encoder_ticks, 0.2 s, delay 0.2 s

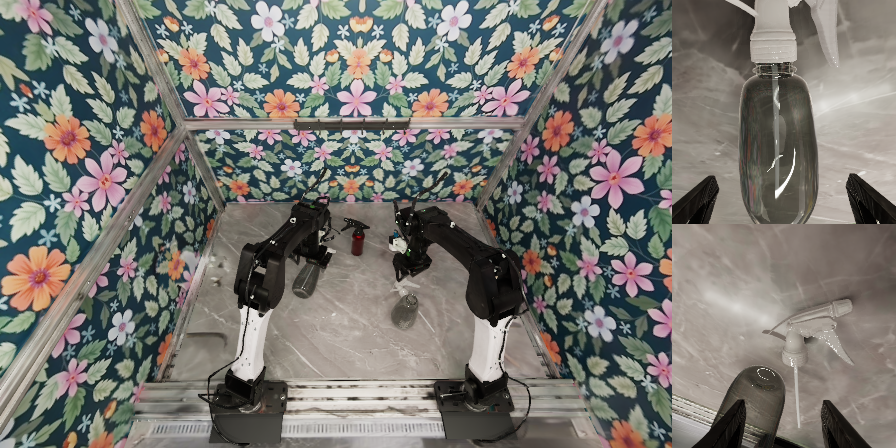R joints 21 116 97 -79 -9 -3, 323 -159 104, -19 10 -98, 38 -91 -17, 51. L joints -22 126 109 -78 0 -3, 375 157 84, -10 5 -99, -33 -94 -1, 91. Camera -113 69 903, 64 0 -77, -1 -100 0
2287,3370,3152,1153,1946,2014,51,1797,3482,3285,1162,2052,2018,91

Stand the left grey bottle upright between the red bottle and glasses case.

2287,3370,3152,1153,1946,2014,52,1798,3488,3289,1137,2060,2025,92
